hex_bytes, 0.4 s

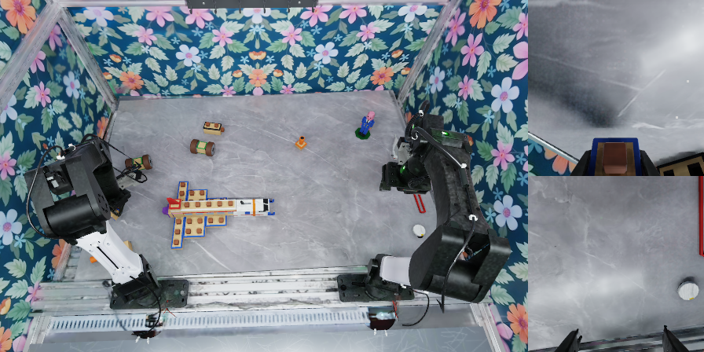R 360 705 386, 1 99 14, 99 1 -14, 61. L -450 834 377, -15 97 -20, 88 4 -48, 32. Camera 877, 1 86 51, 100 -1 0

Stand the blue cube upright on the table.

8008008008008008005C38047E388E82081E7F3FFF
